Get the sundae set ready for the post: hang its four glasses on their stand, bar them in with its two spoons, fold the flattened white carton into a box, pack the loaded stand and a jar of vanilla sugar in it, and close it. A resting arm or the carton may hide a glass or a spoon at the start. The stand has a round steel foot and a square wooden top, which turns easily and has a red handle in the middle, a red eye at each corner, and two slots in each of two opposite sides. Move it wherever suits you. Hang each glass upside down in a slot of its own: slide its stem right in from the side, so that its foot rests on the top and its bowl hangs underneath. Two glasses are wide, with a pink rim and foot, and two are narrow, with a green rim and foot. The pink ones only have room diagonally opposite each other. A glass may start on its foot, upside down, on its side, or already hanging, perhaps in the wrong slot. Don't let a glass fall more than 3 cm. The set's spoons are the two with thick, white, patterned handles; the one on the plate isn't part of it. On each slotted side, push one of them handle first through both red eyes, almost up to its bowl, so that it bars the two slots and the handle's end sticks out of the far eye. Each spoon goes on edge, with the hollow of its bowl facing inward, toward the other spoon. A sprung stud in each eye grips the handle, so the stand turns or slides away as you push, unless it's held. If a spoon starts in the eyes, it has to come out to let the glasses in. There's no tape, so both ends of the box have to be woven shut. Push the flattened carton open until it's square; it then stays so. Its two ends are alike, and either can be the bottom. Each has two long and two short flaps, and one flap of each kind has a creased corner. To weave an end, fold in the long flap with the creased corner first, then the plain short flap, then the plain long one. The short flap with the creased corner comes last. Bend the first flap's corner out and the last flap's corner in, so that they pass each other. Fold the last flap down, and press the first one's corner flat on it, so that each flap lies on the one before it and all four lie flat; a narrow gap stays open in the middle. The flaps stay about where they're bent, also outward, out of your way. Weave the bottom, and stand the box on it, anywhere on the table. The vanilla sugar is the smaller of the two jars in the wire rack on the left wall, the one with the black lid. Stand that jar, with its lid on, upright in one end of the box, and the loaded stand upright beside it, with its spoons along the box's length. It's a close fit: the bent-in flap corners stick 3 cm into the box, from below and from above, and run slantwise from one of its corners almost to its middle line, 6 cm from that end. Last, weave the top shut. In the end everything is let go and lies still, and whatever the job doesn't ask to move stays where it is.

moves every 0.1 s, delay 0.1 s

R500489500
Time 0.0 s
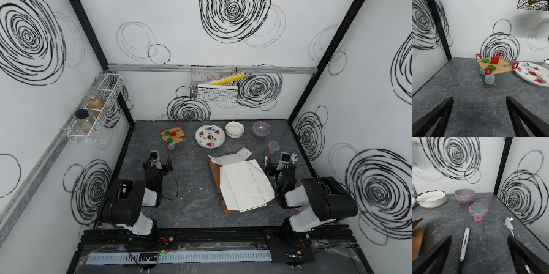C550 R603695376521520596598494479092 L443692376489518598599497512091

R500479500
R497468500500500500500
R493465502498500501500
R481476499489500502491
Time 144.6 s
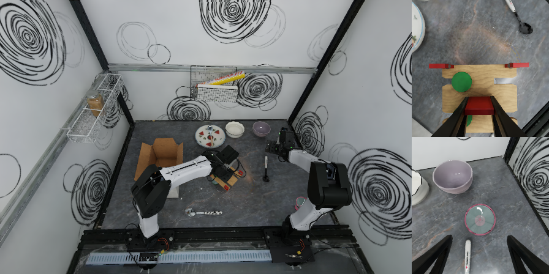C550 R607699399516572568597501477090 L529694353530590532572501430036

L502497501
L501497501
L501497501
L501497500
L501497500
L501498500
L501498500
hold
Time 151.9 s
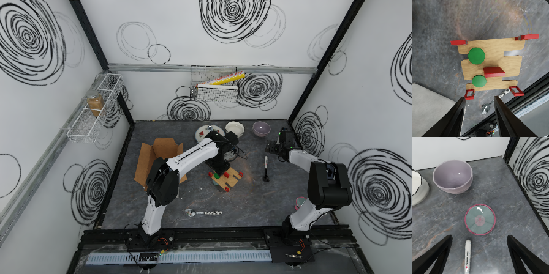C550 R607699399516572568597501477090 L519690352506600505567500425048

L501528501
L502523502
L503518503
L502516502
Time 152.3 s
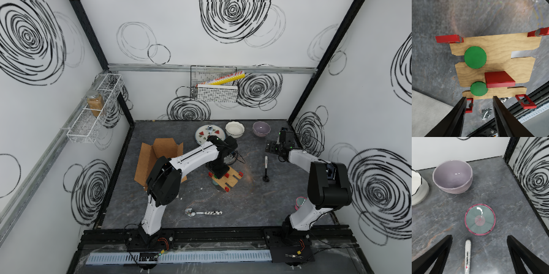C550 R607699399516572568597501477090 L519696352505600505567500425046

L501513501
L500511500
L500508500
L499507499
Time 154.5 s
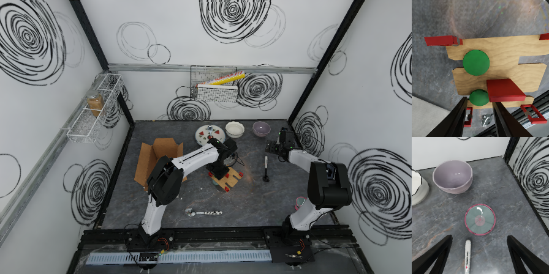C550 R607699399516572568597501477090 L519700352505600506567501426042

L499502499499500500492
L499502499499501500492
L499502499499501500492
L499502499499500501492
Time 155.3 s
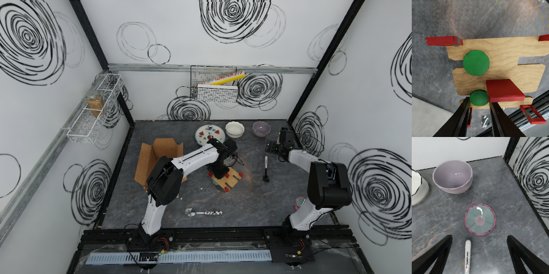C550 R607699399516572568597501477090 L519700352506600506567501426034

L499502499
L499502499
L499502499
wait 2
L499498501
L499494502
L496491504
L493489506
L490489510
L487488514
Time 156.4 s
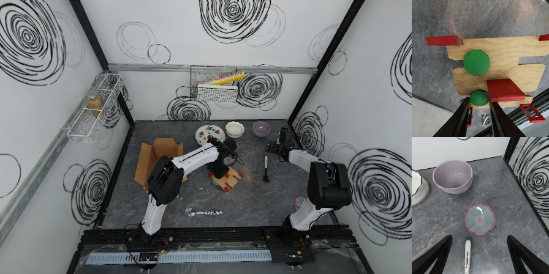C550 R607699399516572568597501477090 L518700353505600504567499426034

L485488517
L484488518503501499500
L483488520504501500500
L481488522505502500500
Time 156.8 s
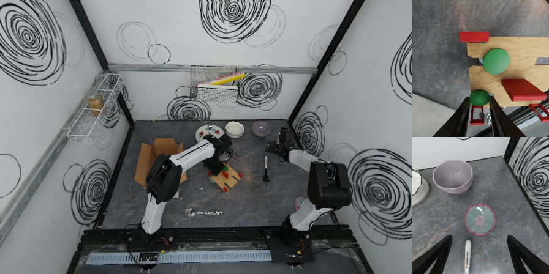C550 R607699399516572568597501477090 L513700357505600503568498427034

L480487523505502501500
L479487525506502501500
L478487517507502502500
L476486509508502502500
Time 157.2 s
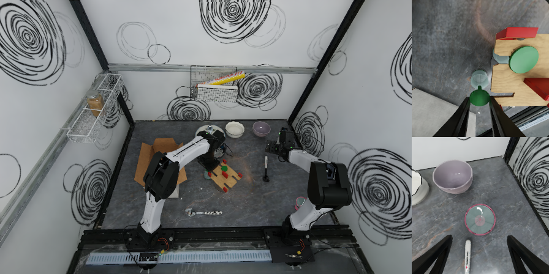C550 R607699399516572568597501477090 L506700363503600503568500427034

L473485494508502502500
L472479485510502501500
L474475478511502500500
L478475476512501500500
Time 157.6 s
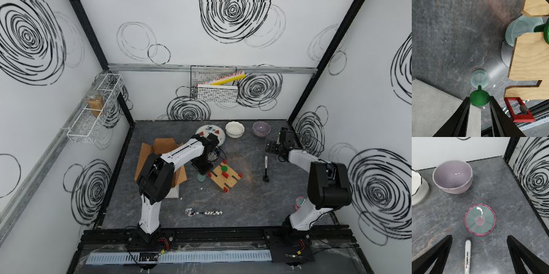C550 R607699399516572568597501477090 L496702355496600502567504426034

L496476474512501498500
L511477472511500496500
L530479470509499494500
L538481469507497493500
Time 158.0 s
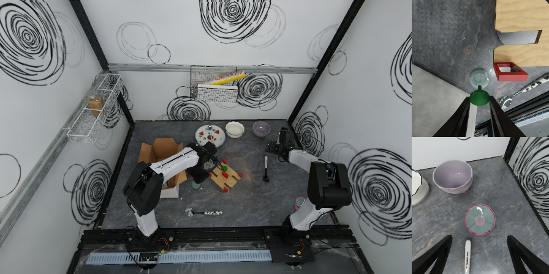C550 R607699399516572568597501477090 L495701344494600506565508424034

L541482469506495493500
L541482467505494492500
L541482467504494492500
L543482467503494491500
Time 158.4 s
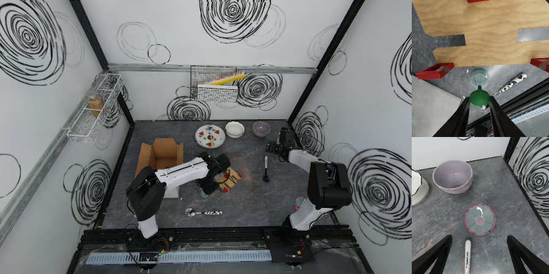C550 R607699399516572568597501477091 L507700331496600507565508424034

L545482467502493491500
L546483466501493491500
L545484466500493492500
L545484466500493492500
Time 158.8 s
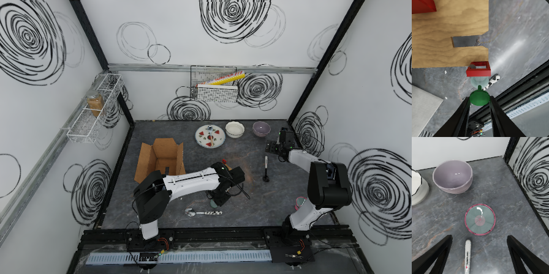C550 R607699399516572568597501477091 L518700321498600507566506425034

L547483477500494492500
L548483487500494492500
L545482505501495493500
L541482517501496494500
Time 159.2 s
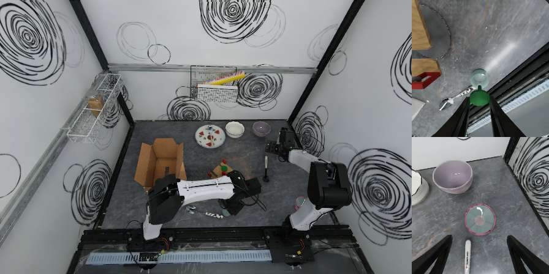C550 R607699399516572568597501477091 L534700314501600505569503428034

L537482524502498495500
L533482528502498495500
L519482528502499496500
L507482526501500496500
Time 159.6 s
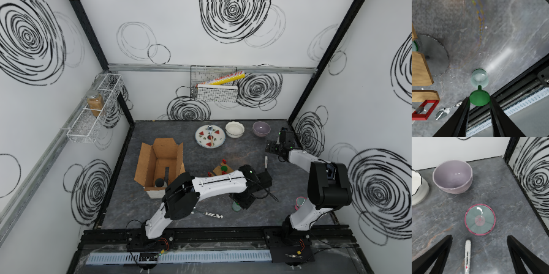C550 R607699399516572568597501477091 L544700321502600505571502430034

L495481523501501497500
L491481521502502496500
L490481519502502495500
L490482517503503495500
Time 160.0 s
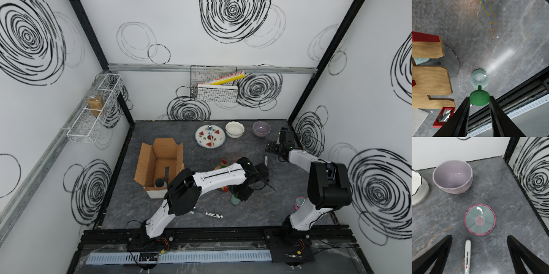C550 R607699399516572568597501477091 L541701329500600504572502431034

L495479512503503494500
L501474508504502492500
L504474505504502492500
L505474504504501492500
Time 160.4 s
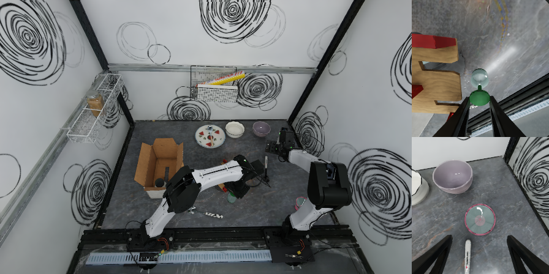C550 R607699399516572568597501477091 L538703330499600502571502430034

L505474504504501492500
L505474504504501492500
L504475503504501493500
L503482502503500495500
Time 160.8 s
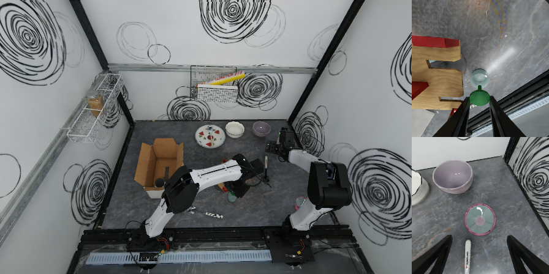C550 R607699399516572568597501477091 L539698331503600504571501429034

L502491501502500497500
L502499501
L502501501
hold
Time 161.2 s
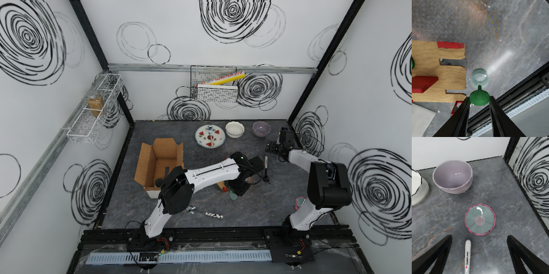C550 R607699399516572568597501477091 L539696331506600505571500429034

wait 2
L499501496500500502500
L498500492499499503500
L494500497499499503500
L490500503
L491500503
L493500502
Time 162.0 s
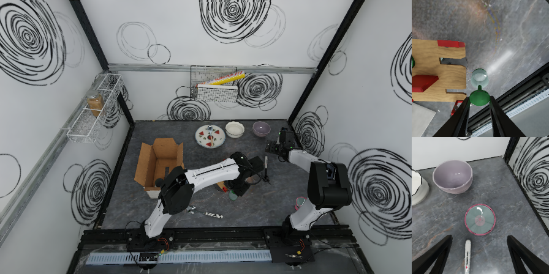C550 R607699399516572568597501477091 L538696331505600505571500430034

L494500500
L494499499
L495499499
L495499499
L495499499
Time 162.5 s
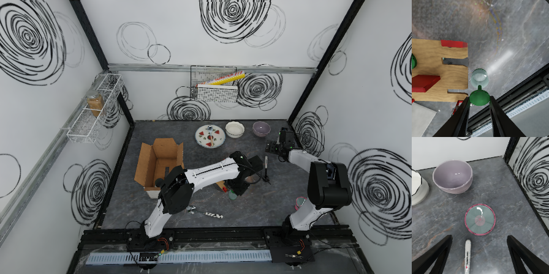C550 R607699399516572568597501477091 L538696331504600505571500430034

L496499500
L497499500
hold
hold
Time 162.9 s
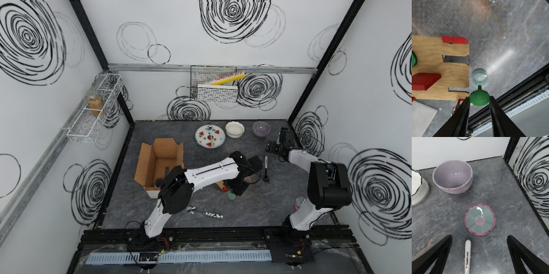C550 R607699399516572568597501477091 L537696331503600505571501430034

hold
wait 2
L497500503
L494501506
L492500509499500501500
